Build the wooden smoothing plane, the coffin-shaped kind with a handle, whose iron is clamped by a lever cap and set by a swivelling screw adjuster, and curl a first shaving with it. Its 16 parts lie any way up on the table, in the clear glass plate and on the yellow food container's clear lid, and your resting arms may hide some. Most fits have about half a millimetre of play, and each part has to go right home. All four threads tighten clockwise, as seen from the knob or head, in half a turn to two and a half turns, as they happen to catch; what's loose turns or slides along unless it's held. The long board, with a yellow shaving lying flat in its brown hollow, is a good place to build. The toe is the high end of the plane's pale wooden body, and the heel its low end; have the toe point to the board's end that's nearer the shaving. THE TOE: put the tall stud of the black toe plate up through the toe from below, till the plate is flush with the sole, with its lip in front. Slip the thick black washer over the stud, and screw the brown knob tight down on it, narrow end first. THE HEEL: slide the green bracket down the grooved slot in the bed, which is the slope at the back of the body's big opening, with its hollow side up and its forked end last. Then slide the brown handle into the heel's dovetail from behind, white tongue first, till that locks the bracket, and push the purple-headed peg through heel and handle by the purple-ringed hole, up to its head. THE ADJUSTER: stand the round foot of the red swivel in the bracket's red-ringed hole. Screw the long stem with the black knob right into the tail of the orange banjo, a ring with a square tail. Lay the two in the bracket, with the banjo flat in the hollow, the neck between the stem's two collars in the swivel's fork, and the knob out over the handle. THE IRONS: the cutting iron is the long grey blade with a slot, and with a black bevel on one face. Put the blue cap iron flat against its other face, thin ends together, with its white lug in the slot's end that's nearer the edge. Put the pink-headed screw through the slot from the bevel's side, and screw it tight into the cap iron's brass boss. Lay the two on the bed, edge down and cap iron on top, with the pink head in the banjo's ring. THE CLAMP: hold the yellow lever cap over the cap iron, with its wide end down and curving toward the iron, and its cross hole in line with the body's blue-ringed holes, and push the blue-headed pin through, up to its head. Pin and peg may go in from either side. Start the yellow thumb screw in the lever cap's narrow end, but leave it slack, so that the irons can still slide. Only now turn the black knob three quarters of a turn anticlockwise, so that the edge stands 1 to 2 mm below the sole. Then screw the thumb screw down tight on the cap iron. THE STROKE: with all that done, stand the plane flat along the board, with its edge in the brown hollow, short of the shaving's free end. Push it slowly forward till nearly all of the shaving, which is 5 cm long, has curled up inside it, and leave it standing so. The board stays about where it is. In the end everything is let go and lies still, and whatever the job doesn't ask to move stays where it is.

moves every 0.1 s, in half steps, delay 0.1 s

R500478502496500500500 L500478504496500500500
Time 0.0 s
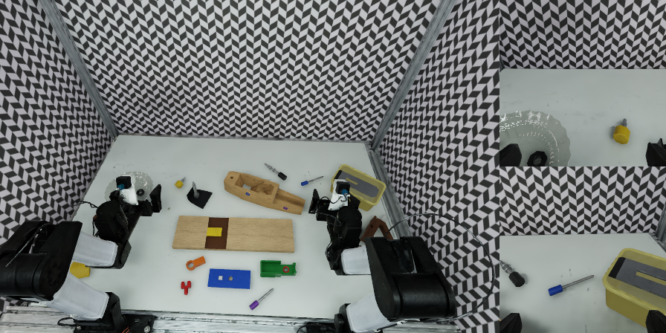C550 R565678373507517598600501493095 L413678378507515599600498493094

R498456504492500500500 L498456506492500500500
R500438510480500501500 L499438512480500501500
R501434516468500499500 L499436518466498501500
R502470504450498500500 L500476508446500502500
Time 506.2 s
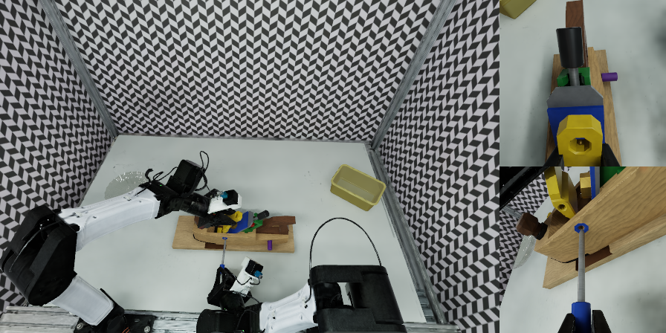C550 R480692316470535589569573495013 L489676347579562500493509401026

L507516514488500499490
L507520514490500498490
L507524512494498496490
L505530512
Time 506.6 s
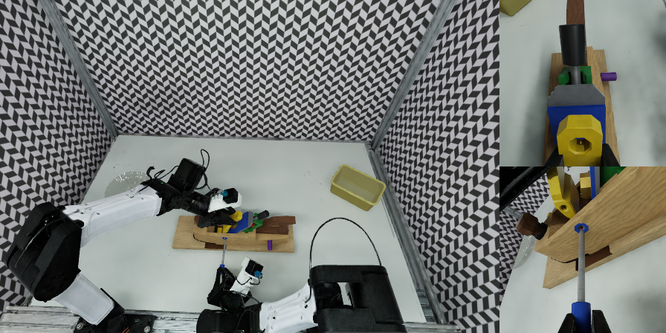C550 R480692316470535589569573495013 L489676347579562498492506400026

L505528512
L505532512
L505536512
L505540512
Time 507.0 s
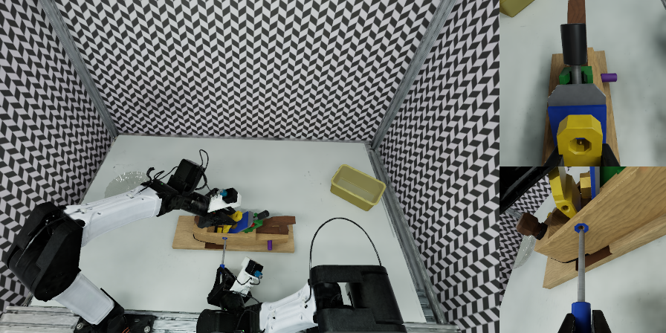C550 R480692316470535589569573495013 L489677347580560498493506400026

L505542512
L505544512
L500500500500500500490
hold
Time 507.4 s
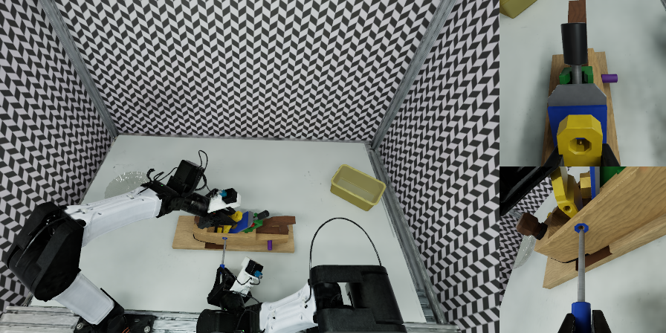C550 R480692316470535589569573495013 L489677347580560498493506400026

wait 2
L500500504496498502490
L500500506490494502490
L498498510486492503490
L499498512484492503490
L499500512484492501490
L501504512488494501490
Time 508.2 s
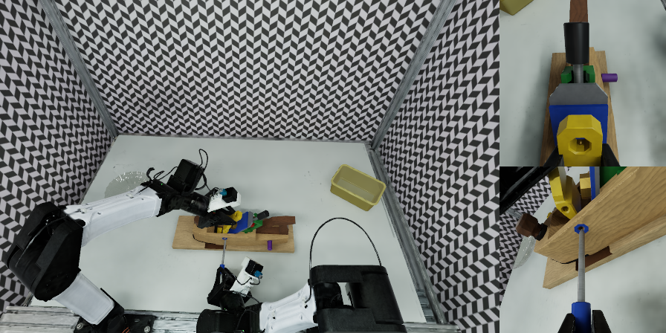C550 R480692316470535589569573495013 L488677347579561498495503400026

L500506510490496498490
L502504510490496498490
L502504510490496498490
L502504510490496498490
L502504510490498498490
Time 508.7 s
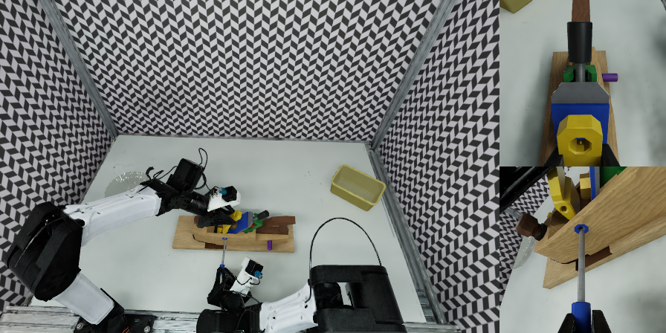C550 R480692316470535589569573495013 L488677348579561498496502400026

L504504508492498498490
L504502504
L504500502
L502498502
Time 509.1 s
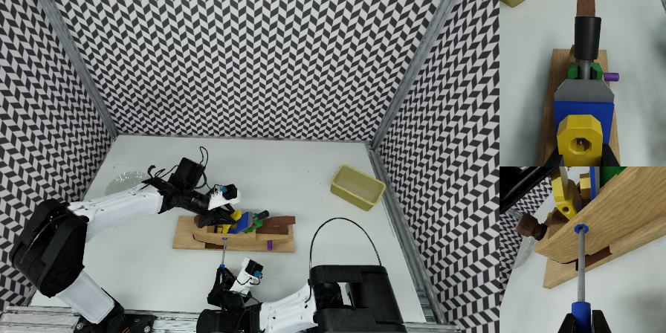C550 R480692316470535589569573495013 L488678348579561496497498400026

L502496504
L502496502
L504496502
L504498502
L502498502
L502498502
L502496502
L502498502
L502498502
L502498502
L502498502
L502498502
L502498502
L502498502
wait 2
L504498500504502500490
L504498496508504500490
L504500496508504500490
L504502494510506500490
L504506494510506500490
L504508494510506500490
L502512496508504500490
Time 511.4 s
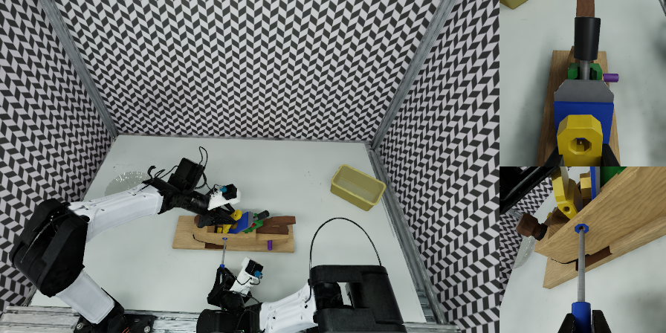C550 R480692316470535589569573495013 L489677348581559496496499400026

L498518498506502504490
L492524498504500506490
L492526498504500508490
L492530498504500508490
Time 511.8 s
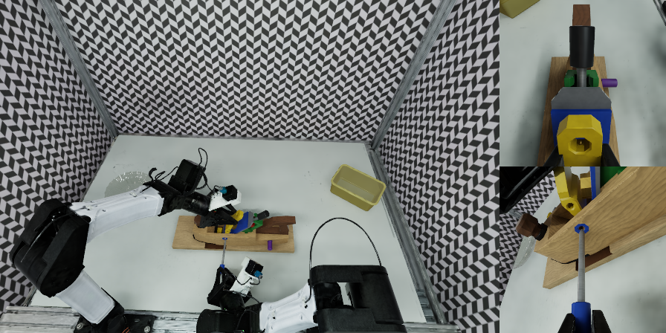C550 R480692316470535589569573495013 L490677348582557496495500400026

L492530498502500508490
L492532498502500510490
L494534498504500510490
L494536498504500510490
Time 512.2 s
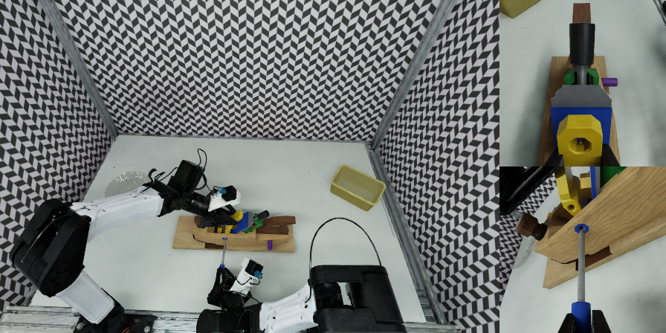C550 R480692316470535589569573495013 L490678348582557496495500400026

L494538498504500510490
L494536498502500510490
L494536498502500510490
L494534498502500510490
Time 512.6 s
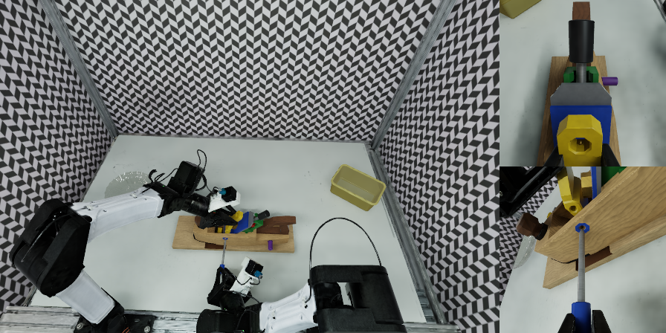C550 R480692316470535589569573495013 L490678348582556496495501400026

L494534498503500512490
L494534498503500512490
L494534500503500512490
L494534498503500512490
L494532498503500512490
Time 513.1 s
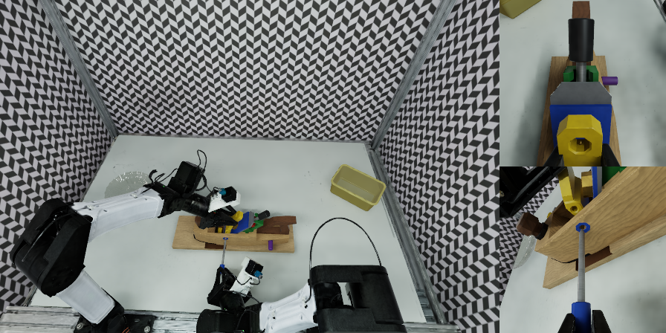C550 R480692316470535589569573495013 L490679348582556496495501400026

L492532498503500512490
L494532498503500512490
L492524500502498510490
L490518500502498510490
L486518501500496510490
L482518503500496510490
L482522501502498510490
L480524501504498510490
L482526499502498510490
L482524501500496510490
L486524499500498510490
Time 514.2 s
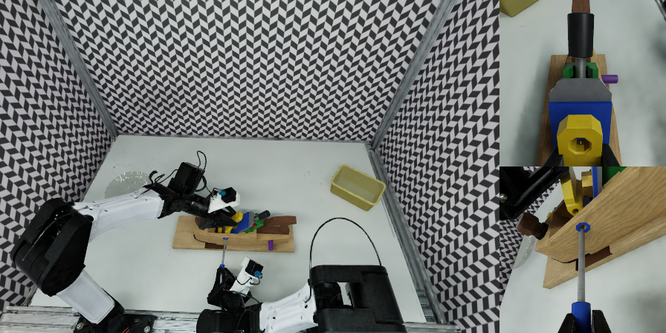C550 R480692316470535589569573495013 L489679348582556496495501400026

L490526496502500510490
L492526498502500510490
L494528498500498510490
L494528500500498510490
L496530500502498510490
L496530500502498510490
L496532500502498510490
L496530500502498510490
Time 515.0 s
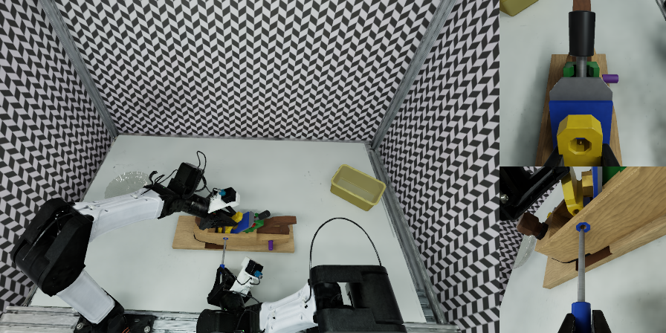C550 R480692316470535589569573495013 L489680348583556496495500400026

L496530500503500512490
L496530498503500512490
L496530498503500512490
L496530498503500512490
L496530498503500512490
L496530498503500512490
L496530498503500512490
L492526500503500512490
L486520501503500512490
L484520501503500512490
L482520501503500512490
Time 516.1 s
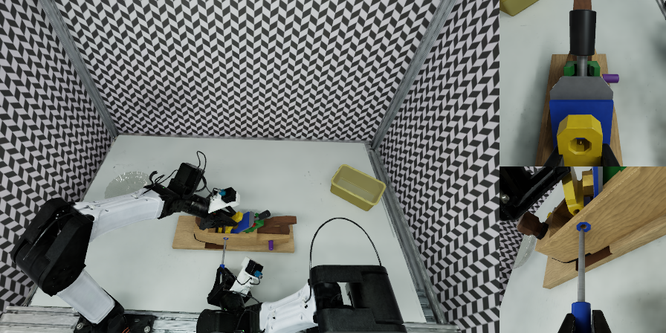C550 R480692316470535589569573495013 L489680348583556496495500400026

L480520501501498512490
L480522501501498512490
L482522499501498512490
L482522499501498512490
L482522499501498512490
L482522499501500512490
L482522499501498512490
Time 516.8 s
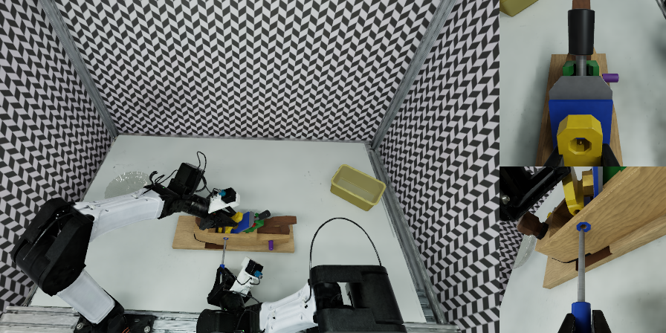C550 R480692316470535589569573495013 L489680348582557496495501400026

L484520501500498510490
L486518501500498510490
L490514500500498508490
L492510500498498506490
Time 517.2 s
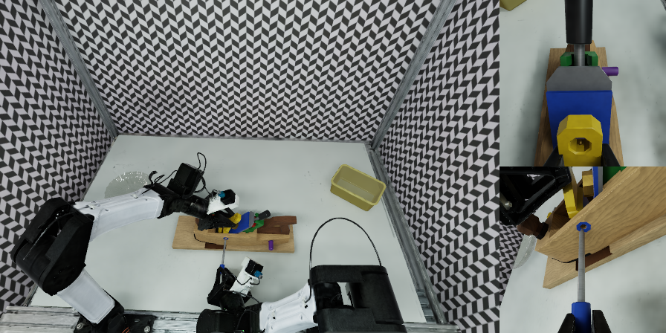C550 R480692316470535589569573495013 L488682348580559496495501400026

L496506500
hold
hold
hold
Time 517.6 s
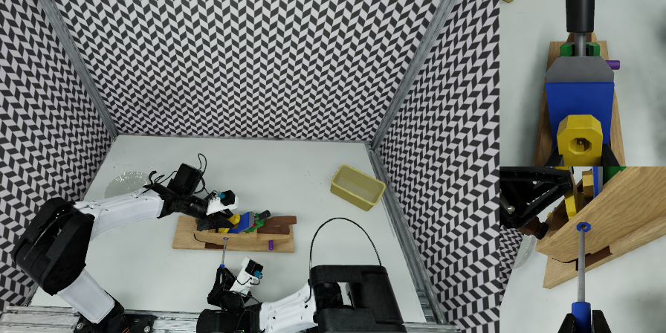C550 R480692316470535589569573495013 L487683348579561497495501400026

hold
R500502500 L506500498
R502502500 L512500497
R502504500 L514500497
R504506500500498500490 L514500499
R504506500 L516498499
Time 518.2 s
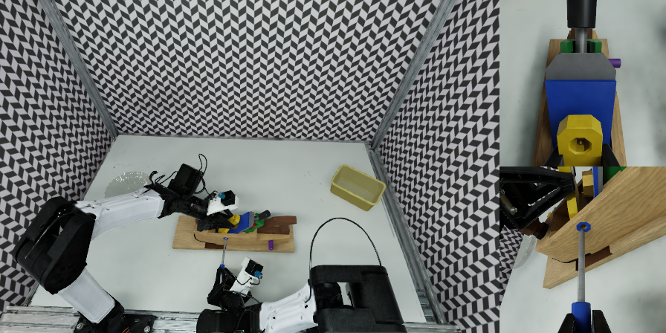C550 R480692316470534589568573495013 L487684348579561497496500400026

R504506502 L516494497
R504506502 L516494497
R502504502 L516492497
R504506502 L516492497
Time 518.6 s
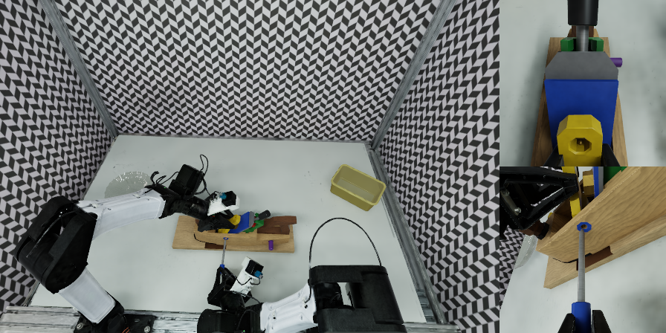C550 R480692316469534589568573496013 L487684348578562497496500400026

R504506502 L514492497
R504506502 L514492497
R504506502 L512492497
R504504502 L510492500
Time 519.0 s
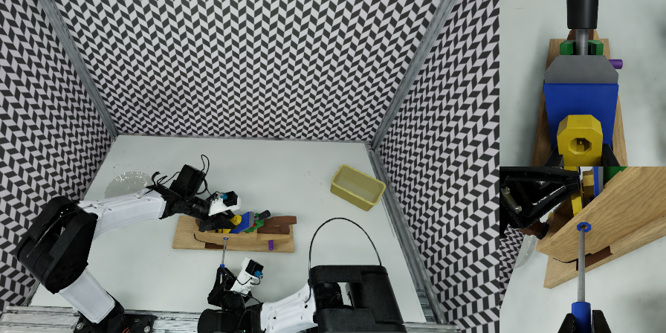C550 R480692316469534589569573496013 L488684348579562497496501400026

L506494500
L504496500
L504496500
L504496500
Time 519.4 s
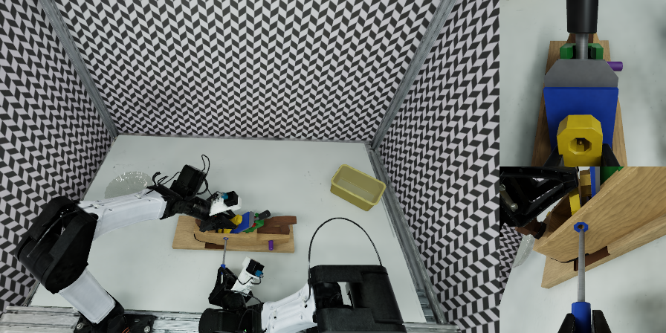C550 R480693316469535589569572496013 L489684348579561497496501400026

L504496500
L504496500
L504496500
L504496500
L504496500
L504496500
L504496500
L504496500
R500502504 L502494500
R500502506 L502494500
R500502508 L504492500
R498502508 L504492500
R498500506 L504492500
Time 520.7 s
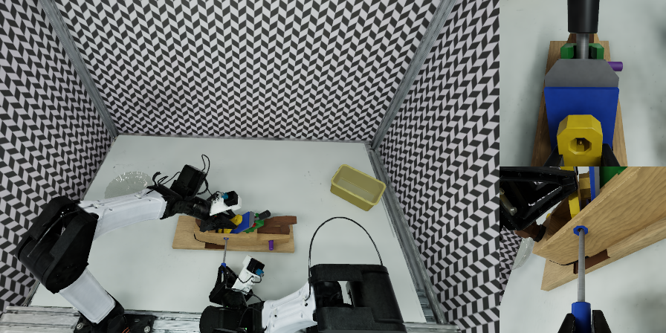C550 R481693318469534589569573495013 L489684348579561497496500400026

R498502506 L504490500
R498502506 L504492500
R498500506 L502492500
R498502504 L500496500
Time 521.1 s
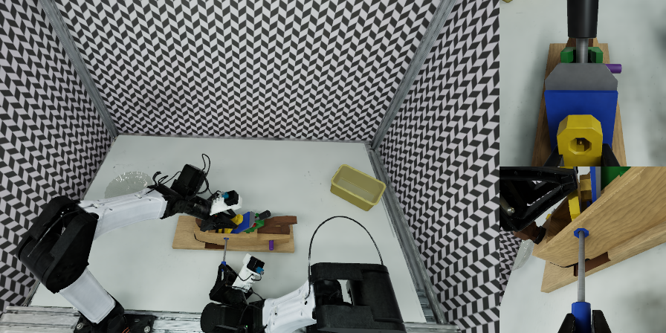C550 R481693319469535589568573496013 L489683348580561497496500400026

hold
hold
hold
R500502502500496500490
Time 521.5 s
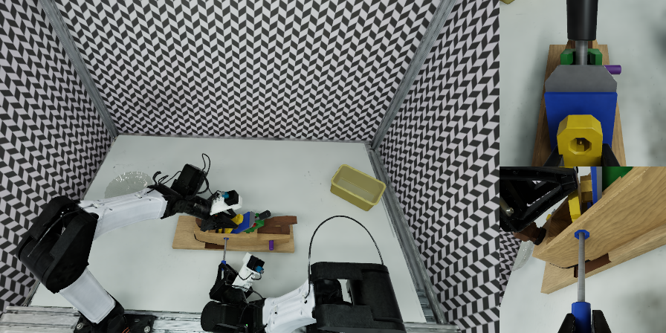C550 R481693319469534589568573496013 L489683348580560497496500400026

R502504506
R502502508
R500502508
R500502508
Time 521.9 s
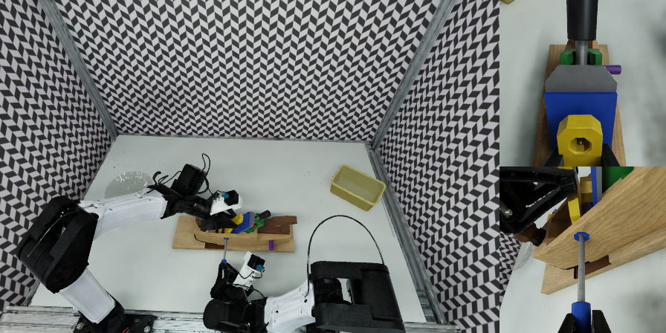C550 R481693320468534588568573497013 L489683348580560497496500400026

R500502508
R500502508
R500502510
R499502514
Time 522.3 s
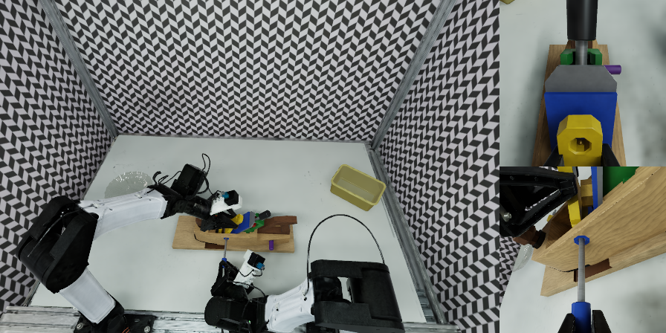C550 R481693321468534588568573497013 L489683348580561497496500400026

R499502516
R499502520
R501502520
R499502512
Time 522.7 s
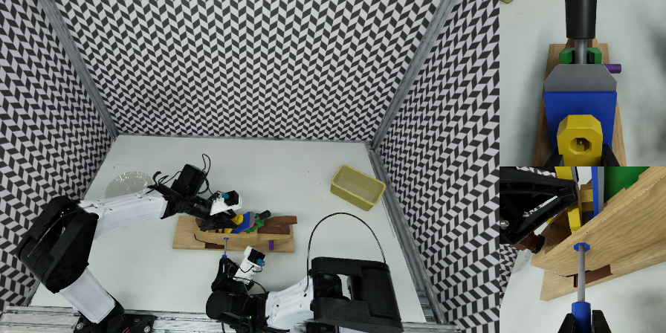C550 R481693324468534588568573497013 L489683348579561497495501400026

R501502512
R499502516
R499502516
R499502518
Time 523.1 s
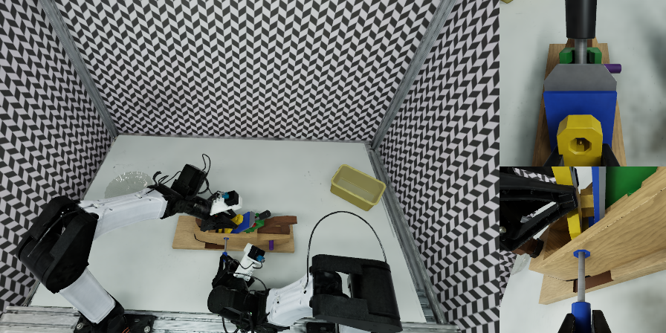C550 R481693326467535588569573497013 L489683348579561497496500400026

R499502516
R499502516
R499502518
R499502520
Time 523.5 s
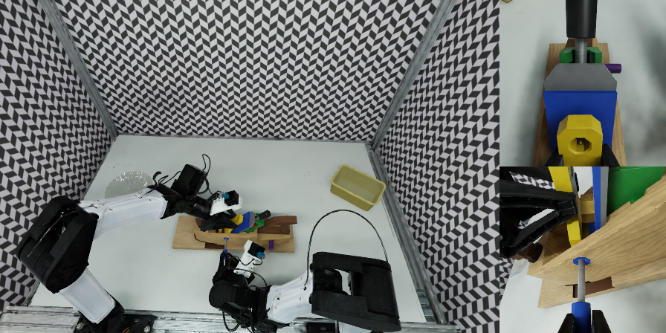C550 R482693327467535588569572497013 L489683348579561497496500400026

R499502520
R499502520
R499502520
R499502518
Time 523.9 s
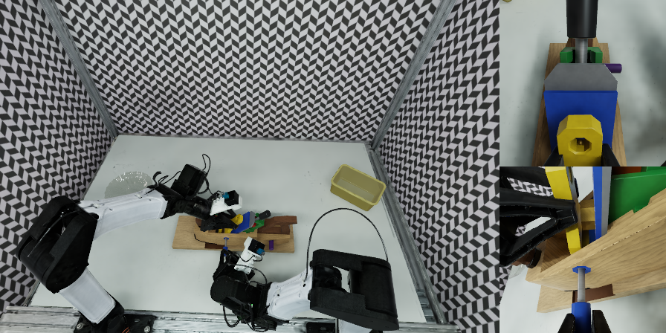C550 R482693330467535587569572497013 L489683348579561497496500400026

R499502512
R498502508
R498502508
R498502508
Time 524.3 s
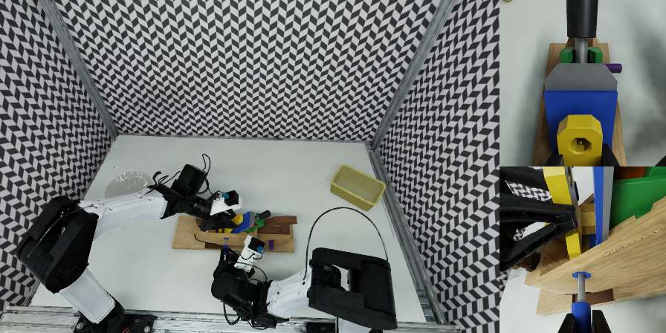C550 R482693330467535587569572497013 L489683348579561497496500400026

R498502506
R498502504
hold
hold
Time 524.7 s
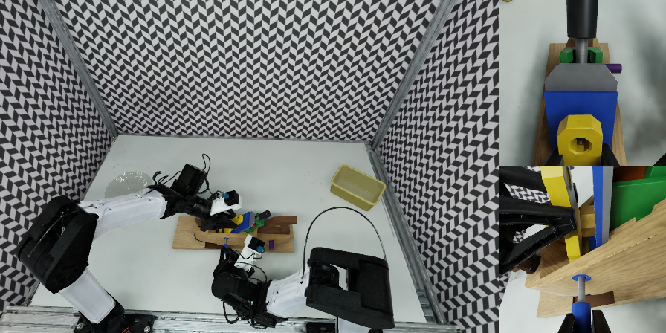C550 R482693331467534588568573497013 L489683348579561497496500400026

hold
hold
R500502504
R500502508502500498490 L500500500
R500502510
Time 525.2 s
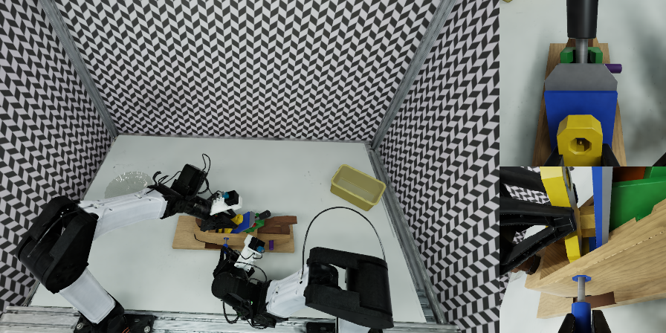C550 R482693332467534588568573497013 L489683348579561497496500400026

R500502510
R500502510
R500502510
R500502510
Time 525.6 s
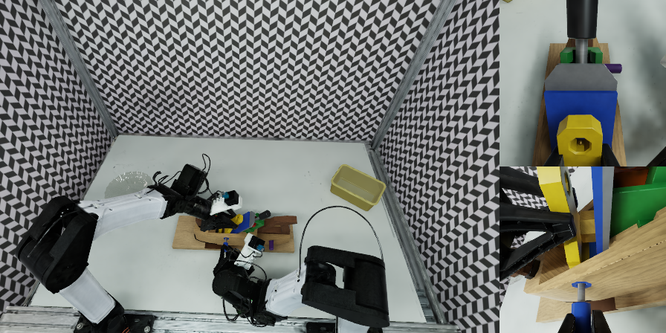C550 R482693333467533588568573497013 L489683348579561497496500400026

R500502508 L500500498
R500500508
R500502510
R501502512 L500502496
